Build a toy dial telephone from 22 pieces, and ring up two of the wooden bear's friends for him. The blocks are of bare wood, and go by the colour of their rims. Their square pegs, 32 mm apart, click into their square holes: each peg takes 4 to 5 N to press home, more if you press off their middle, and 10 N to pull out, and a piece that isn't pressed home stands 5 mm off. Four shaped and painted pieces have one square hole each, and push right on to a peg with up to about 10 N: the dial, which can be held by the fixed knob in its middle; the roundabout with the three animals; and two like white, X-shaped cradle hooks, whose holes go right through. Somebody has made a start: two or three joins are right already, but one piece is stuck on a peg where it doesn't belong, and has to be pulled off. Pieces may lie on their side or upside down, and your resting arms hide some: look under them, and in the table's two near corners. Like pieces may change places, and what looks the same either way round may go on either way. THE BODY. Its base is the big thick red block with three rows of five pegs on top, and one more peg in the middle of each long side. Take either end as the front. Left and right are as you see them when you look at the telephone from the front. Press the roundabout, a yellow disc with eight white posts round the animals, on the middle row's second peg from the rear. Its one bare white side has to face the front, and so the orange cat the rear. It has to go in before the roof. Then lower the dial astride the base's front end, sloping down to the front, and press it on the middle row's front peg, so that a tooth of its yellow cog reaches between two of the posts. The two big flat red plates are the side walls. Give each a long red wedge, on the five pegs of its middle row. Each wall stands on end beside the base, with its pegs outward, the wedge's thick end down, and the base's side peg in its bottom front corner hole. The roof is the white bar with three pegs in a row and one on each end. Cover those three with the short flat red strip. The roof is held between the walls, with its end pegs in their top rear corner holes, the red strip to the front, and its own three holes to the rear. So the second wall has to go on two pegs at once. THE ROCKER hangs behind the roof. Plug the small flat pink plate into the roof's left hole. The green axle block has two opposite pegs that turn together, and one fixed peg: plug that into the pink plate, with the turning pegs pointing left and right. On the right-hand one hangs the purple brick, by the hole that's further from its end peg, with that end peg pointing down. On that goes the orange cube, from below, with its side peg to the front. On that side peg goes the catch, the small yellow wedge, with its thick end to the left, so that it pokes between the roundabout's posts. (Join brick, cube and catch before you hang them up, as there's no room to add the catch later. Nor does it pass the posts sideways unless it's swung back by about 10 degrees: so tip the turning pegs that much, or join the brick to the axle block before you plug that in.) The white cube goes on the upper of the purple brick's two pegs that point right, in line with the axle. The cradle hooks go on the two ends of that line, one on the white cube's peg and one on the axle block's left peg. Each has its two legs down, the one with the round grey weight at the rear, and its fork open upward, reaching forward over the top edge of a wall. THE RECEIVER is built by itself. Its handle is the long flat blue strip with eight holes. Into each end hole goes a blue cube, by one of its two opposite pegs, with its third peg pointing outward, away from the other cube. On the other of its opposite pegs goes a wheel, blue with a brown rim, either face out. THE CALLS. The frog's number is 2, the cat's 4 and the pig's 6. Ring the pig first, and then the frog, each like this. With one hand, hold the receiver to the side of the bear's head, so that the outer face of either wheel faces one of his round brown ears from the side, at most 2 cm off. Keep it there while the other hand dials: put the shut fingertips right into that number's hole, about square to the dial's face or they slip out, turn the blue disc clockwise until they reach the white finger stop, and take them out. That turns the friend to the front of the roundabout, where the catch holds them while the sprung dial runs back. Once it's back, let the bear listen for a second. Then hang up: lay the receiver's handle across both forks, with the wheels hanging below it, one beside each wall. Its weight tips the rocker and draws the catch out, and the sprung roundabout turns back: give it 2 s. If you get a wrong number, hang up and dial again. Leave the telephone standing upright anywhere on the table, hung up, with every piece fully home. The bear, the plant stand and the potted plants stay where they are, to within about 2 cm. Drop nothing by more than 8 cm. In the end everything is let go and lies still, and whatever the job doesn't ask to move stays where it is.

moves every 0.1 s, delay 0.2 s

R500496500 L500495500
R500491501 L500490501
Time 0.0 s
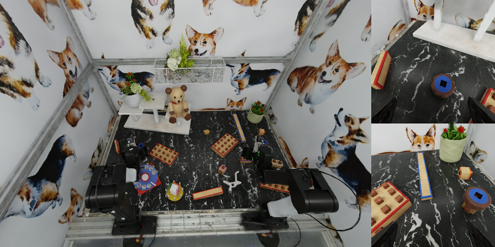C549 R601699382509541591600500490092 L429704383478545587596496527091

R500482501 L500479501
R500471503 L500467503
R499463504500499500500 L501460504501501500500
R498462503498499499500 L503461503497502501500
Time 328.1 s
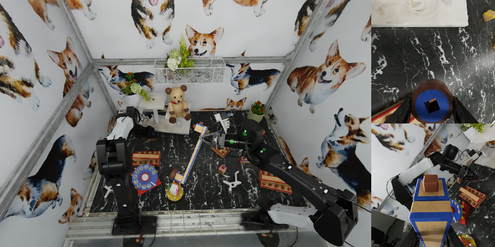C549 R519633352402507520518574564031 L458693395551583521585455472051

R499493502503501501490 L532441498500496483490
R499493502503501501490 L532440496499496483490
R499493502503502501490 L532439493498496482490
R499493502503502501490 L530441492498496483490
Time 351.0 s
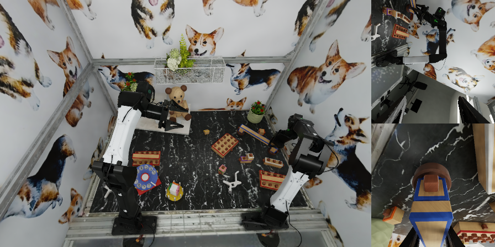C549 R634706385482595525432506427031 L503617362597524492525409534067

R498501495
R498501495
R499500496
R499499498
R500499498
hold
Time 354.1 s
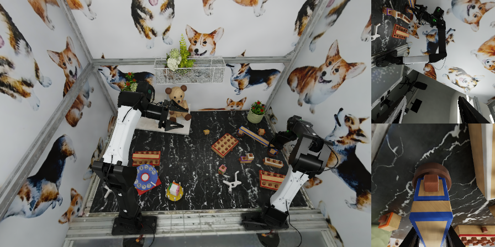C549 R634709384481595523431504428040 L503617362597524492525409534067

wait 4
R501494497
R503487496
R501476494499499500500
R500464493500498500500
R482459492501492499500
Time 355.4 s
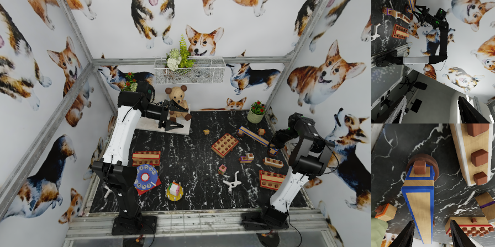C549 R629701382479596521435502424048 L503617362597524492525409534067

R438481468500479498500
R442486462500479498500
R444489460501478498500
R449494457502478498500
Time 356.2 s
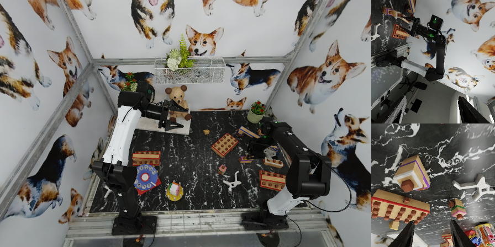C549 R589695360472596507475499403048 L503617362597524492525409534067

R471518452505477498500
R478519458506479498500
R482519462506481498500
R488517475506486499500
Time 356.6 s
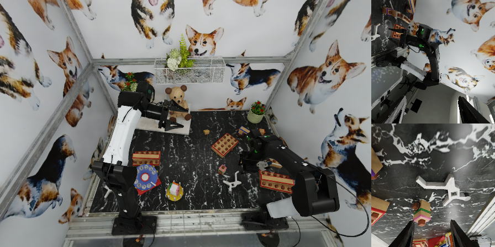C549 R577701342472596498499498400048 L503617362597524492525409534067

R491517484506489499500
R494514496506493499500
R495512502506496499500
R497505507506498500500
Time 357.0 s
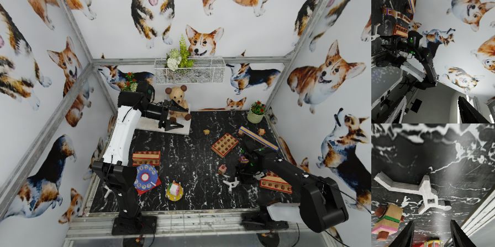C549 R572709331473596495513498401048 L503617362597524492525409534067

R499501507505499500500
R500499505504499499500
R500499504
R501499503
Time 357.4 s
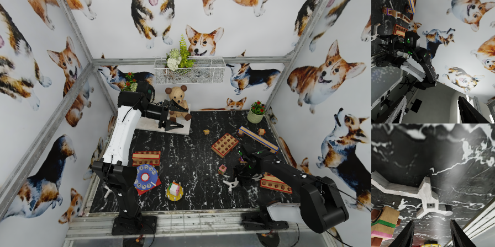C549 R571711332472596497515501401048 L503617362597524492525409534067

R501499502
R501499501
R501499501
R501499501
R501498501
R501498501
R501498501
R501498501
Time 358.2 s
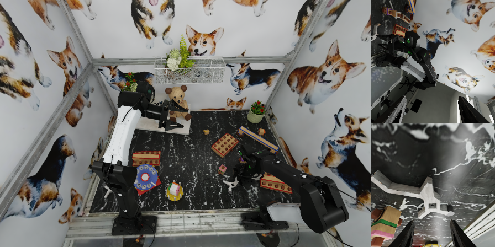C549 R571711332473596498515502401048 L503617362597524492525409534067

R501498501
R500498501
hold
hold
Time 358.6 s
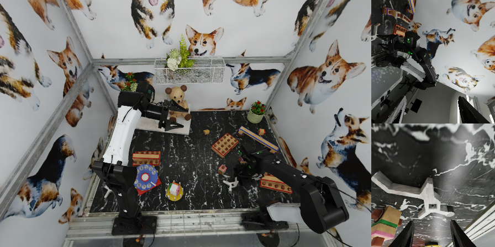C549 R571711332473596499516503401048 L503617362597524492525409534067

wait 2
R498505501
R497511502
R496517501
R495519501500500500500
R496515501
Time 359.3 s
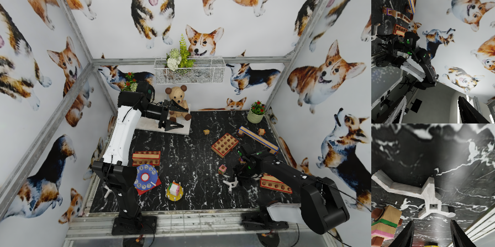C549 R571712332473596500516504401048 L503617362597524492525409534067

R496512503
R496511503
R496512501
R497512500
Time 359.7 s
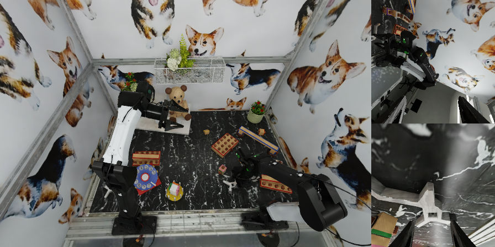C549 R570716332473596500517505402048 L503617362597524492525409534067

R497511501
R498510500
R499509499499500500500
R500506499
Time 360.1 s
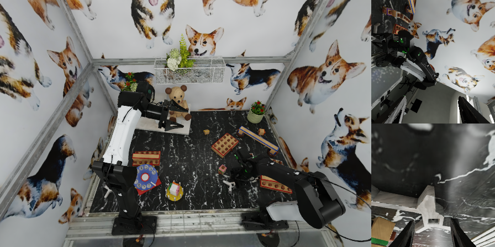C549 R569718332473596500517505402048 L503617362597524492525409534067

R500505499
R500504499
R500504499
R501504499
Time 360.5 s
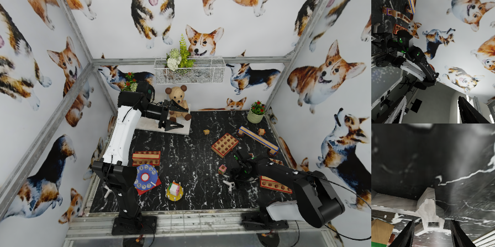C549 R568719332473596500517505402048 L503617362597524492525409534067

R501504498
R501504498
R501504498
R501504498
R501504499
R500504499
R500502499
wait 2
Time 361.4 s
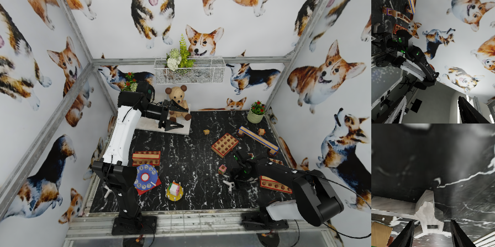C549 R568720332474596499517504402048 L503617362597524492525409534067

R500501500499500500460
R500501500499500500460
R500501500500500500472
R500501500500500500476
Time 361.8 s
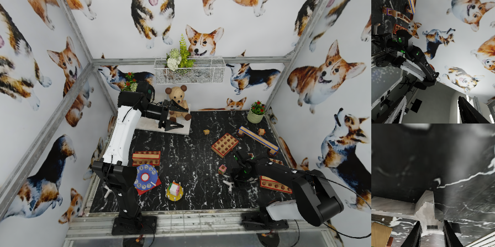C549 R568720332474596499517504402027 L503617362597524492525409534067

R500501500500500500476
R500501500499500500476
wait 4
R500494500
R499487500
R499473500
R499460502
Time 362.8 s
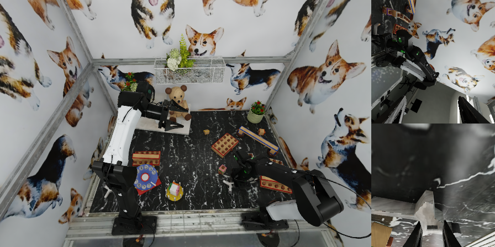C549 R569720331474596499517504402026 L503617362597524492525409534067

R501445512
R504438517501501501490
R512440528500503500490
R519445534498503499490
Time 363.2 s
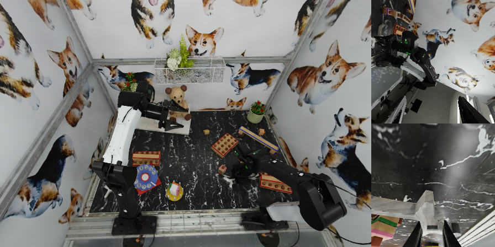C549 R568712333474596499517504402026 L503617362597524492525409534067

R527457540497503499490
R532464542496502499490
R539471542497502500490
R542475542498501500490
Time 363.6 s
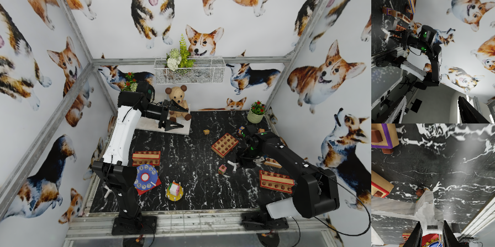C549 R574694350474596503509506401026 L503617362597524492525409534067

R541487534499500501490
R538497528499500501490
R527509516
R518515511
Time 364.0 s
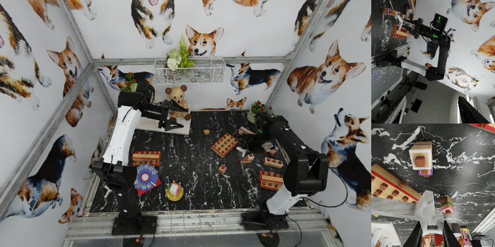C549 R586688364475597504503505400026 L503617362597524492525409534067

R508514506501497501490
R503513505502497501490
R502508502
R501504502
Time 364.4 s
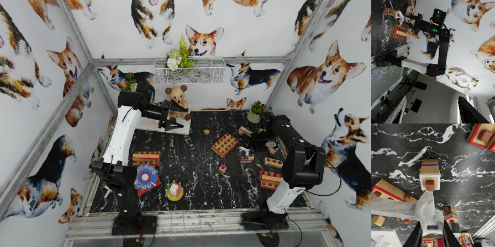C549 R594694368474597501503502400026 L503617362597524492525409534067

R501500502
R501499501
hold
hold
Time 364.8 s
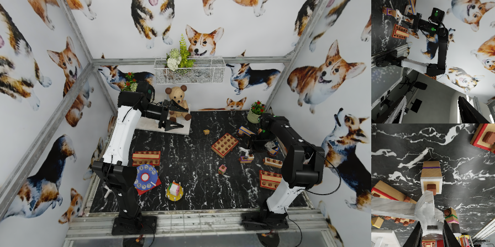C549 R594696368474597502504503400026 L503617362597524492525409534067

hold
R506500500
R511501499
R513501499
R512502498
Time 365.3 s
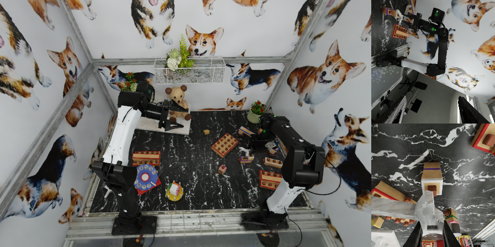C549 R595696368474597502504504400026 L503617362597524492525409534067

R507505499
R503508500500498501490
R501510501
R501509502
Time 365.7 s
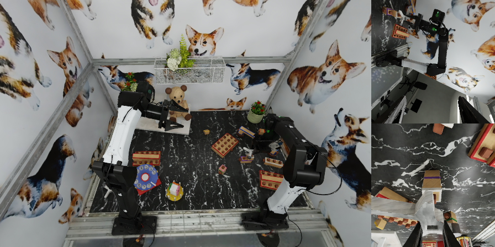C549 R599696368474597503504504400026 L503617362597524492525409534067

R501509503
R500509503
R499508502
R499505502
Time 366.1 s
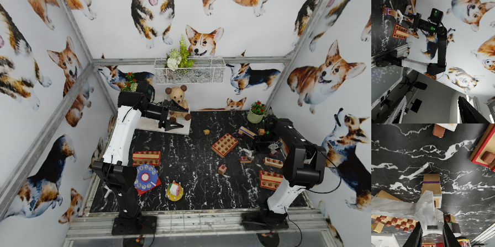C549 R600699368474597502505504400026 L503617362597524492525409534067

R499503502
R499501502
hold
hold
